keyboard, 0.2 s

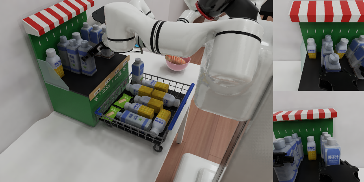R -133 518 944, -85 31 42, 44 -1 90, 48. L -198 492 798, -67 67 32, 44 1 90, 46. Camera 783, 0 65 76, 100 0 0

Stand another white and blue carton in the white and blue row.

R> x42 L> x44
